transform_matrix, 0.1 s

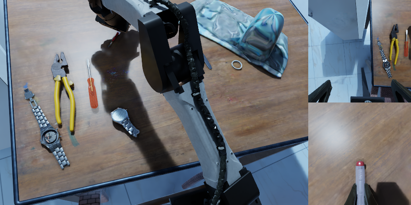R 582 -126 15, 43 -36 -83, -62 -78 2, 13. L 273 280 300, 44 2 -90, 4 -100 0, 93. Camera 41 -21 542, 41 -22 -89, -26 -96 12
right matrix: 0.659 -0.619 0.428 0.582 -0.502 -0.785 -0.364 -0.126 0.561 0.025 -0.828 0.015; gripper: 0.013
left matrix: 0.897 0.037 0.440 0.273 0.032 -0.999 0.019 0.280 0.441 -0.003 -0.898 0.300; gripper: 0.093

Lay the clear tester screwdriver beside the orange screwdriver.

right matrix: 0.633 -0.620 0.463 0.580 -0.507 -0.785 -0.357 -0.126 0.585 -0.009 -0.811 0.052; gripper: 0.000
left matrix: 0.897 0.037 0.440 0.273 0.032 -0.999 0.018 0.280 0.441 -0.002 -0.898 0.300
